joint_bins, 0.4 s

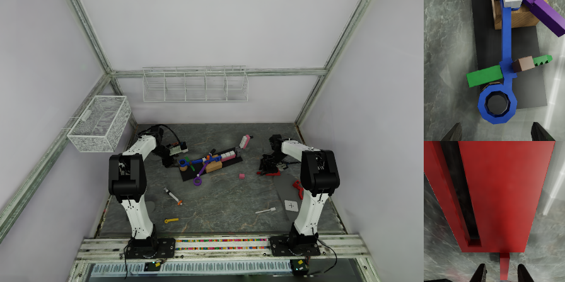R joints 3 116 77 -51 -18 91, 361 -238 25, -1 30 -95, -100 -3 1, 30. L joints 1 112 84 -53 28 74, 396 229 88, 13 -48 -87, -97 -26 0, 66. Camera -114 58 871, 64 -2 -77, -2 -100 1

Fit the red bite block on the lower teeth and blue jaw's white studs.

128 128 128 128 128 128 82 128 128 128 128 128 128 180
